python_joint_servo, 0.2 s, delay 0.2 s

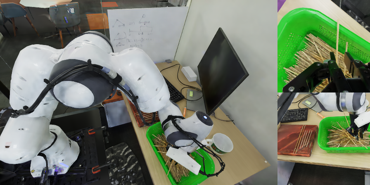R joints -9 32 -10 -116 -7 141 -51, 531 -202 128, -16 -12 -98, -62 78 1, 24. Camera 249 -327 875, 25 62 -74, 95 -31 6
arm.servo_j([-0.149, 0.553, -0.169, -2.026, -0.124, 2.454, -0.894])
arm.gripper.move(0.024)

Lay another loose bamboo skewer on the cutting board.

arm.servo_j([-0.158, 0.542, -0.169, -2.048, -0.133, 2.473, -0.915])
